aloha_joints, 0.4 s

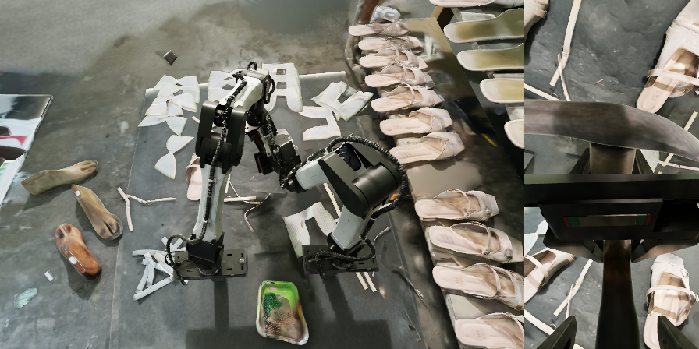R joints 32 96 30 31 6 5, 348 13 236, 74 34 -58, 41 -91 -1, 65. L joints -19 132 108 -67 0 -44, 417 42 228, -2 0 -100, 42 -91 -1, 30. Camera -176 44 1056, 47 -2 -88, -4 -100 0
[-0.325, 2.300, 1.891, -1.178, 0.004, -0.760, 0.32, 0.562, 1.684, 0.523, 0.544, 0.100, 0.087, 0.70]

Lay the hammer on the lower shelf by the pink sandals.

[-0.325, 2.300, 1.891, -1.177, 0.004, -0.759, 0.00, 0.557, 1.699, 0.518, 0.556, 0.100, 0.070, 0.25]
